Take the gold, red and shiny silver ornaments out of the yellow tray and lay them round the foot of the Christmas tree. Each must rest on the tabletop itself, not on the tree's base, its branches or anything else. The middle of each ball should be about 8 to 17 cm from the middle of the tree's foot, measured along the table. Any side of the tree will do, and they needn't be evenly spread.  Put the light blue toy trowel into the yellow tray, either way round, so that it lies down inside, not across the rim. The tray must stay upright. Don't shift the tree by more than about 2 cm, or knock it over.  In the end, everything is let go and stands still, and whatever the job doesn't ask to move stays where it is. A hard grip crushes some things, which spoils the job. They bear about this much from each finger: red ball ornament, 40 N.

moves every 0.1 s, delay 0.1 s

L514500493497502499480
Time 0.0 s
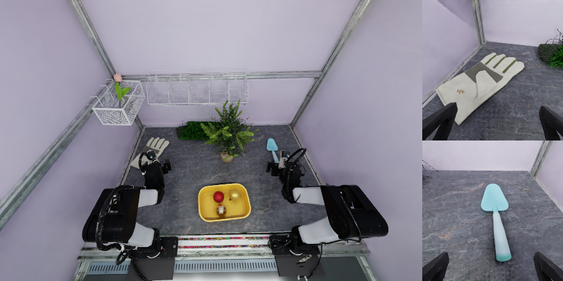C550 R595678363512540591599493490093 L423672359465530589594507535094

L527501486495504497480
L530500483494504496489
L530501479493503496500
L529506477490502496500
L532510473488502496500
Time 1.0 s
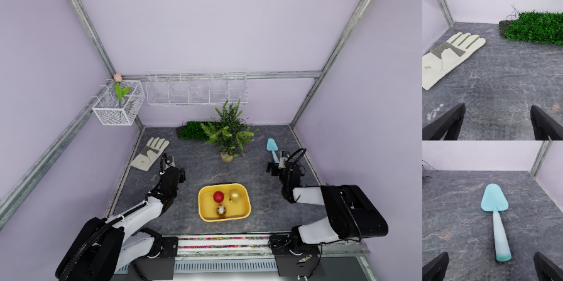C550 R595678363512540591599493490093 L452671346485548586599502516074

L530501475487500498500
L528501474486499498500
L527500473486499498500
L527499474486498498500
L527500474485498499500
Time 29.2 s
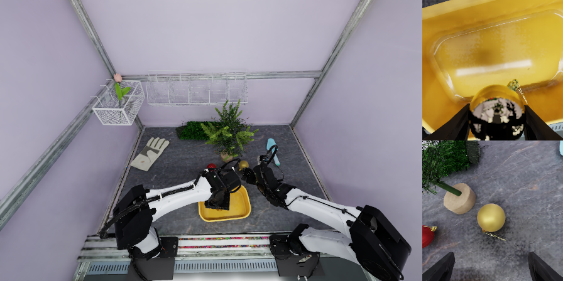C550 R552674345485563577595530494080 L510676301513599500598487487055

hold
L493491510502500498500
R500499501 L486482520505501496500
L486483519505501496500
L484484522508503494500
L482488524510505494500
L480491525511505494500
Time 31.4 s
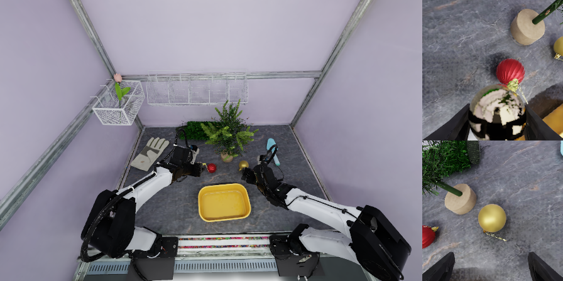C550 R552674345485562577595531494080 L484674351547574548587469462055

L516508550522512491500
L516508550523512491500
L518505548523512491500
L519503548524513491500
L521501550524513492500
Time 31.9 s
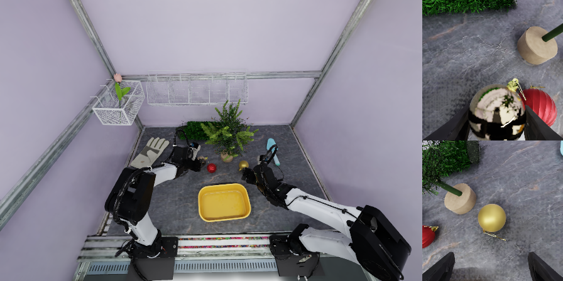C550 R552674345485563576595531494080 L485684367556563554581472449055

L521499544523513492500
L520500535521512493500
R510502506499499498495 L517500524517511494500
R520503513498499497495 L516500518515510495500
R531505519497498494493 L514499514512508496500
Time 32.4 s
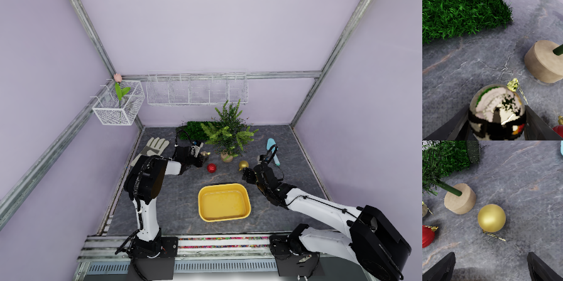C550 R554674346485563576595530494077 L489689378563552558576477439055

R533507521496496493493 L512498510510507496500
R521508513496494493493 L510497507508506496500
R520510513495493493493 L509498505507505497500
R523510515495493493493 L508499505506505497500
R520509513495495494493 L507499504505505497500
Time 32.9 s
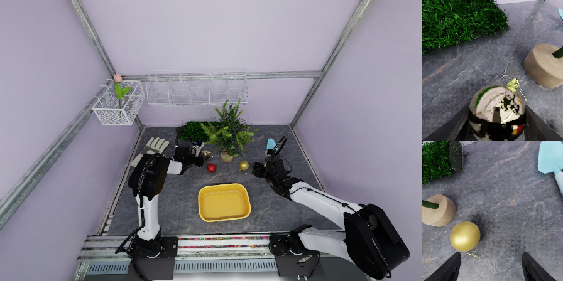C550 R567675355490566574597523493063 L490690380566548559573480435055

R523509514495495493493 L507499503504504497525
R523510515495493493494 L507499503504504497525
R520510513496494494500 L506499503504504497516
R524511514495495494500 L502497499504503498500
R525511515495494493500 L496494495503502499500
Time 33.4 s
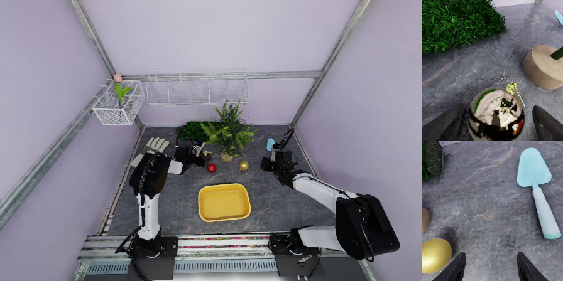C550 R578676362494570571598516493055 L491690381568546558571480432079

R519509513496494494500 L495493494
R524510514495495493500 L490491489
R525512515494494493500 L487486485
R519511513495495495500 L489483487
R523512512495496495500 L486478485
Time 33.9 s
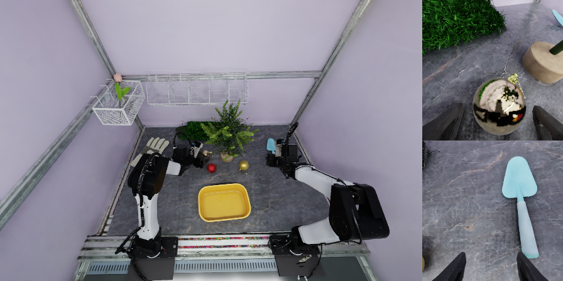C550 R590678370498573568600508495055 L488688379568544558571481432079

R519513508495495495500 L486480483
R519512511495495495500 L485483479
R515511507495496496500 L489488483
R510511504496497498500 L491490484
R507510502496497499500 L492492483497501500500
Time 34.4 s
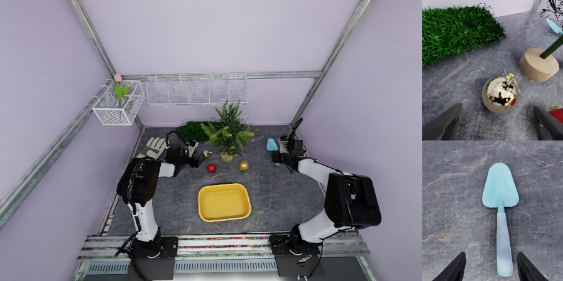C550 R597679374500575566600502497055 L483682376568542560571483431079

R507511502496497499500 L492493483497501500500
R507510503496498499500 L493492485
R505510502497498499500 L494493486
R505510501497498500500 L494494485
R505510501497498500500 L494494485497501500500
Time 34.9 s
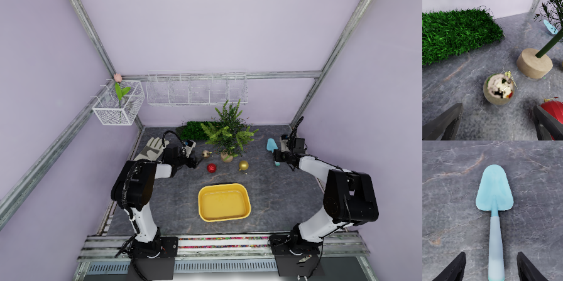C550 R600680376501576565600500499055 L480679373569542559570482431079

R506510502497498500500 L494494486
R503509501497499500500 L497496488
R501509499497499501500 L499499489
R499509498497499501500 L500500489
R499509498 L500500490
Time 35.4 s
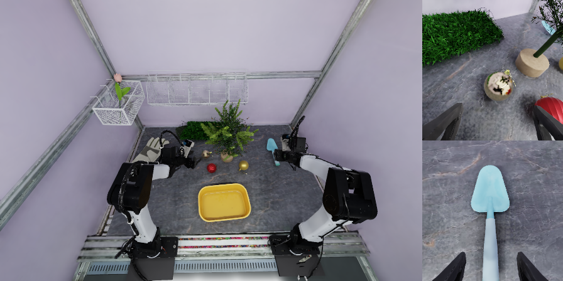C550 R602680377501576565600499499055 L478677372569542559570482431079

R499509498 L500500490
R499509498 L500499493
R500508498 L500499496
R500505499 L500500498
R500502499
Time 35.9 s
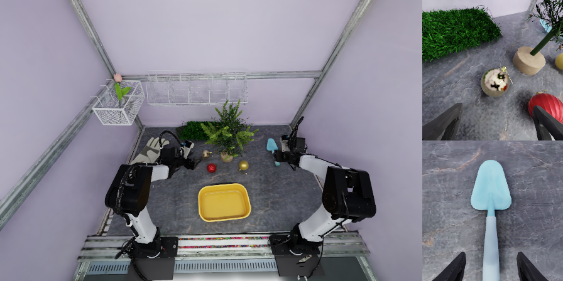C550 R602682377500578563600500500055 L478677370569543558570481431079

hold
hold
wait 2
R499509507
R499518515500499500500
R499523519
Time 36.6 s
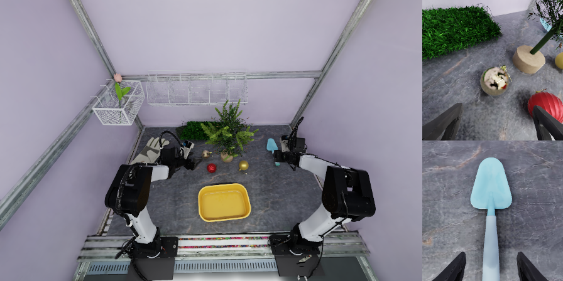C550 R602685378500579561600500500055 L478677369569544558570480431079

R499520521
R499511521505499499500
R500505521506499499500
R500502519506499499494
R499501516505499499494
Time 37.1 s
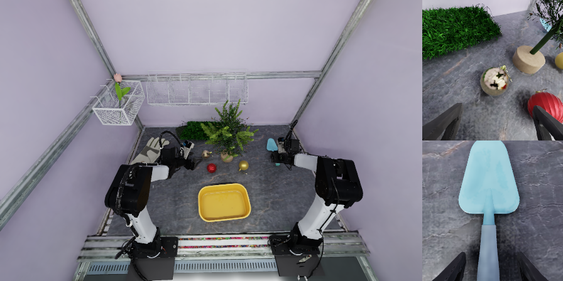C550 R602694382500580560600500500052 L478677369569544558570480431079

R499499512504500499489
R498498510504500500489
R498498507503500500489
R498498506502500500489
R498498506502500500489
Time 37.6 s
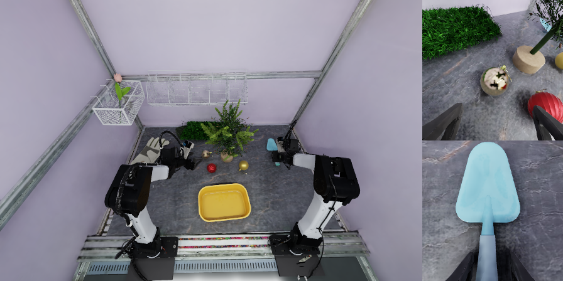C550 R602694384500579562600500501033 L478677369569544558570480431079

R498498505502500500489
R498498504502500500489
R498498503501500500489
R498499502501500500489
R499499501501500500494
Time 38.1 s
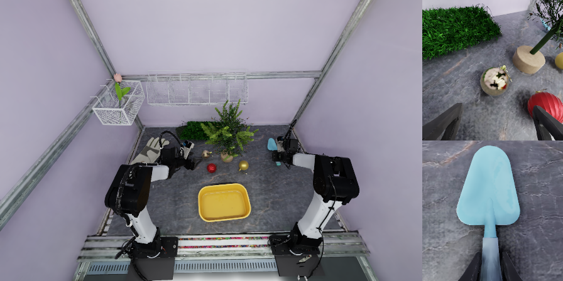C550 R602694385500578562600500501021 L478677369569544558570480431079

R500499501501500500494
R499495497500500500494
R499491493500499500504
R496486487499497500500
R493481481499495500500
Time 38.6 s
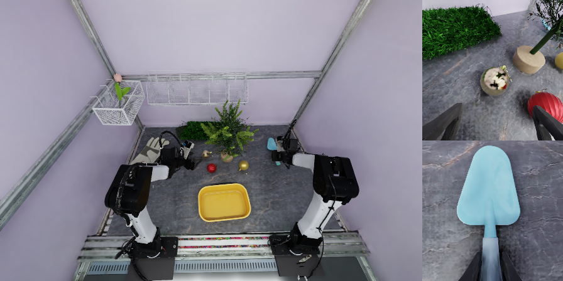C550 R602694386500578563600500501020 L478677369569544558570480431079

R491480477499494499500
R490484477498493499500
R491490479498494499500
R492495480497494500500
R493496480497495500500
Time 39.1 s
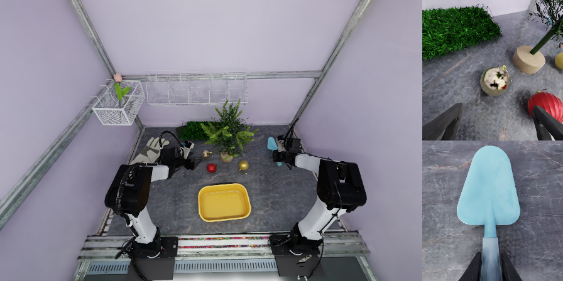C550 R600688382497577564600499506020 L478677369569544558570480431079

R493494482497495500500
R493492483498495500500
R493493484498495500500
R494495485498496500500
R495497487498497500500
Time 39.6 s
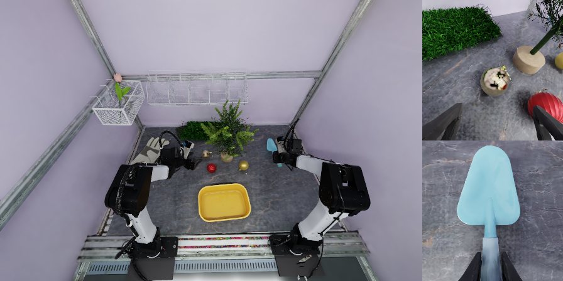C550 R598687378495578562600499510020 L478677369569544558570480431079

R496498489498497500500
R497497489
R497497490
R497497490
R498497492
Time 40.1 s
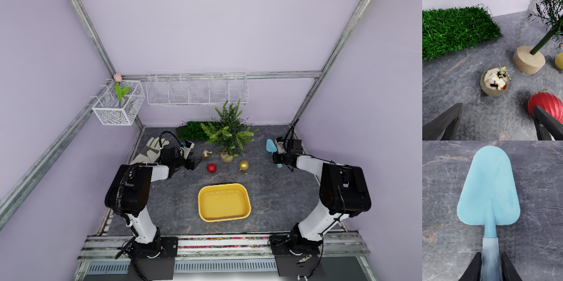C550 R597687377494579561599499511020 L478677369569544558570480431079

R499498495
R499500497
R500501498
hold
hold
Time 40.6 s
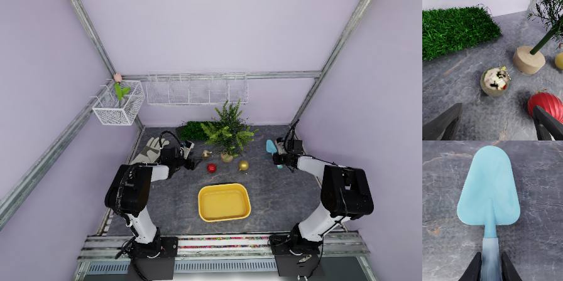C550 R597686375493579560599500513020 L478677369569544558570480431079

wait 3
R494495489501498499500
R486490476500495499500
R486490478500495499500
R483489477500491499500
R481492474498488500500
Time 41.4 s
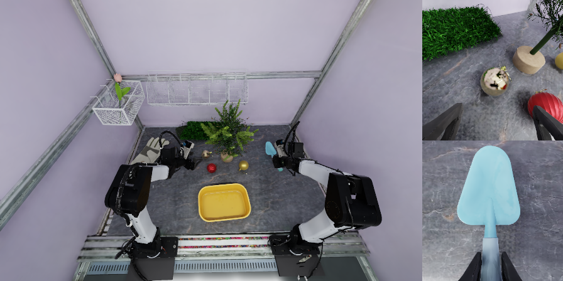C550 R594683369491579561599499516020 L478677369569544558570480431079

R476496464496486500500
R472494462496483500500
R471493462496482500500
R472495463495482500500
R471497462495481499500
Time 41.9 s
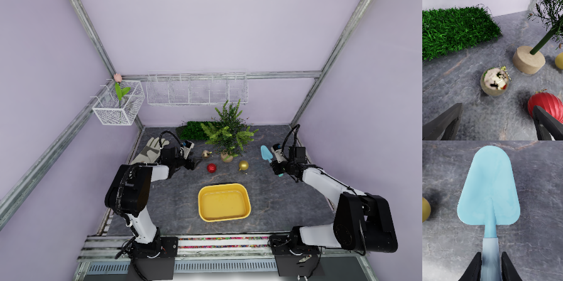C550 R584677356480579558593498536020 L478677369569544558570481431079

R470498460494481499500
R471499462494482500500
R470498462494482500500
R469498463494482500500
R469499463494482499500
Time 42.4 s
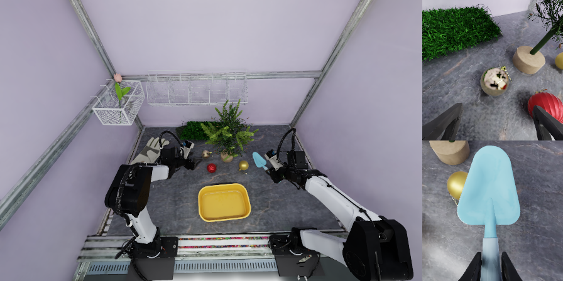C550 R574673345469580551584498554020 L478677369569544558570481431079

R468498464494482499500
R467499464494483499500
R467499465494483499500
R466498467495484499500
R466498469495484498500
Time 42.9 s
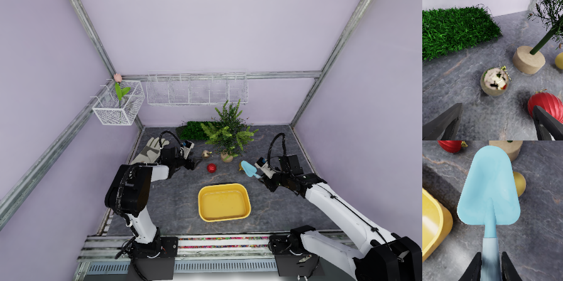C550 R559669331458581540567498575020 L478677369569544558570481431079

R465497471496485498500
R465497474497486498500
R465495479498487498500
R464493482500488498500
R463496485501488498500
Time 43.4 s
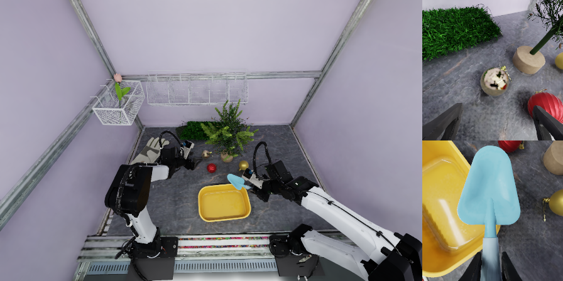C550 R545669319451583526547500588020 L478677369569544558570481431079

R462501486501488497500
R463504490501489497500
R463509494502489499500
R462514497503488502500
R467515499503489503500
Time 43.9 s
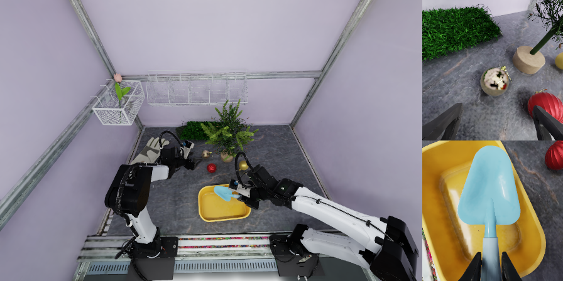C550 R530672310449585514525499597020 L478677369569544558570481431079

R471523499503488505500
R476531497502486506500
R480535497501486506500
R482532499500487507500
R484523501501489508500
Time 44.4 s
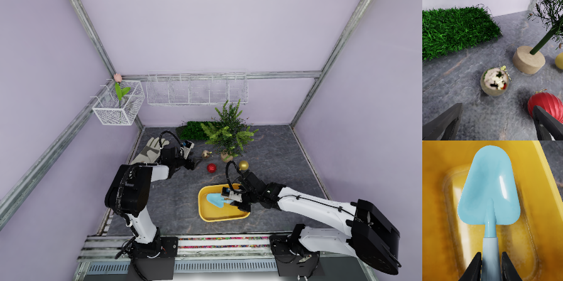C550 R524683308446584508512499599020 L478677369569544558570481431079

R486518503501491509500
R490515503501493508500
R492514503500494506500
R493512503500495505500
R495511502500496504500
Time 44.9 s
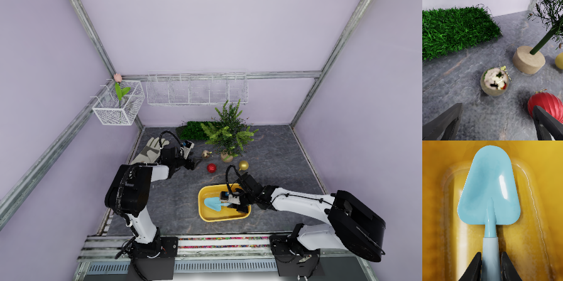C550 R521690308439579502502499600020 L478677369569544558570481431079

R496509502499497503500
R498508501
R498506501499499501534
R499505501499499500534
R501499500498499500521
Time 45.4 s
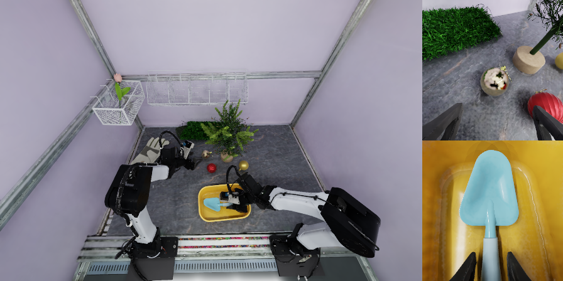C550 R520691308436577502500498600053 L478677369569544558570481431079

R503493499
R506481499
R508469500
R514454503
R522449502
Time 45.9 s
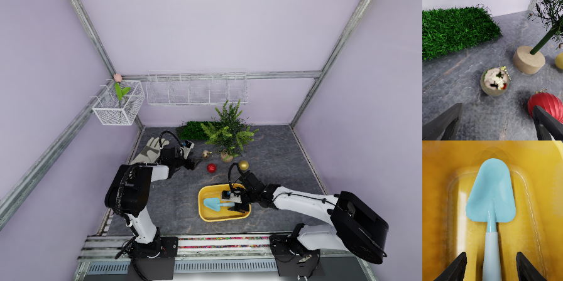C550 R522683309435576502500497600053 L478677369569544558570481431079

R538455501497500498500
R550463498495499496500
R559470495494498495540
R560471492493496496540
R555470489494494497522
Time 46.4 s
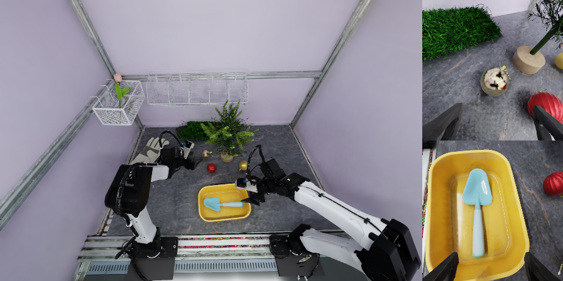C550 R540666316436576508506495600092 L478677369569544558570481431079

R550470487494492498500
R530480483494491499500
R513490481494492500500
R501499480493493501500
R499500486494496501500
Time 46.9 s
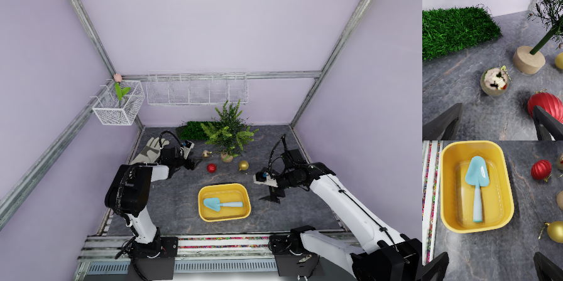C550 R553658316437577506503495600093 L478677369569544558570481431079

R499499490494498501500
R499499492495498501500
R499499495496499501500
R499498498
R499498500
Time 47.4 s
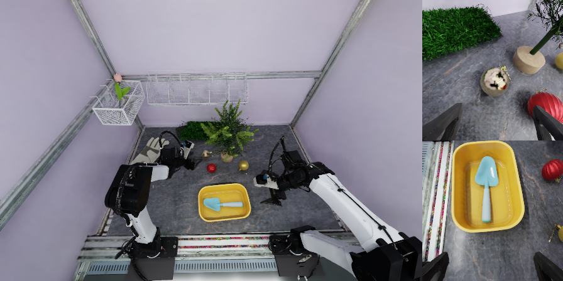C550 R553658312436577500499500600093 L478677369569544558570481431079

R500498502
hold
hold
hold
hold
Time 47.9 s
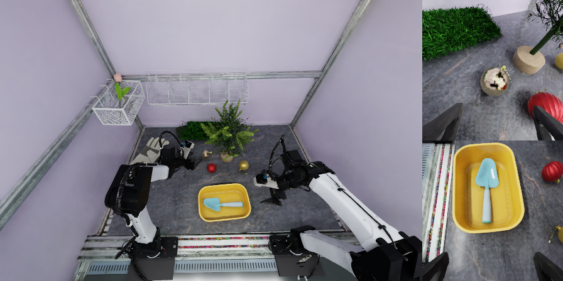C550 R552658313436577500499500600093 L478677369569544558570481431079

hold
hold
hold
hold
hold
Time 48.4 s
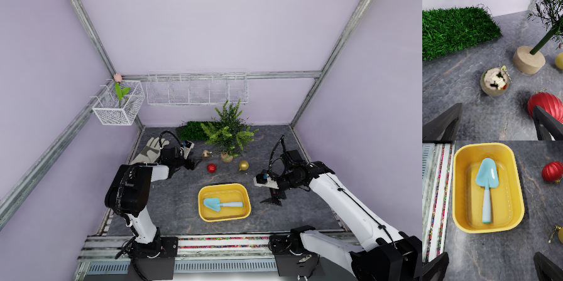C550 R552658313436577500499500600093 L478677369569544558570481431079

hold
hold
hold
hold
hold
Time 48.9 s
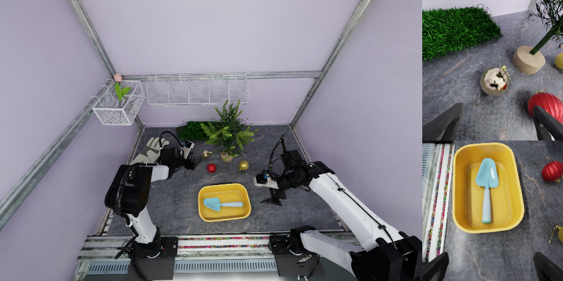C550 R552658313436577500499500600093 L478677369569544558570481431079

done
